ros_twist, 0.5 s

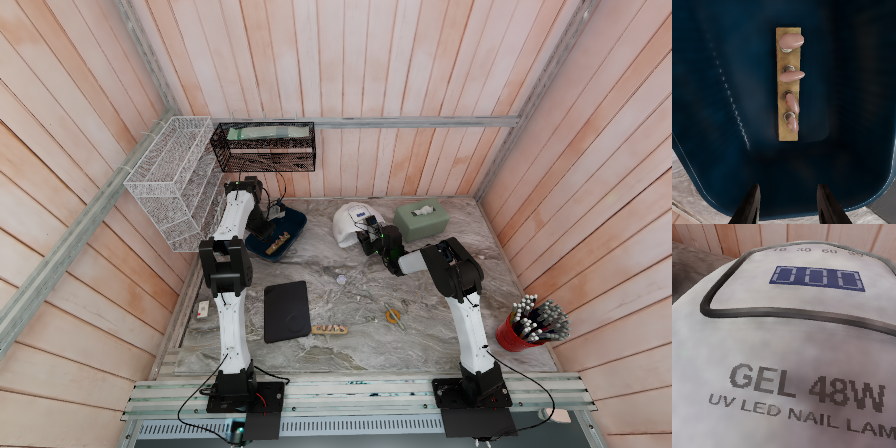R 537 -53 24, 79 49 -37, 53 -85 0, 38. L 476 311 98, 7 -5 -100, -64 -77 0, 38. Camera -113 62 871, 64 -1 -77, -2 -100 0

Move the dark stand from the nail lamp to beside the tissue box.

right_twist: {linear: {x: 0.002, y: -0.002, z: 0.001}, angular: {x: 0.00, y: 0.00, z: 0.00}}
right_gripper: {position: 0.038}
left_twist: {linear: {x: 0.000, y: 0.000, z: 0.000}, angular: {x: 0.00, y: 0.00, z: 0.00}}
left_gripper: {position: 0.038}
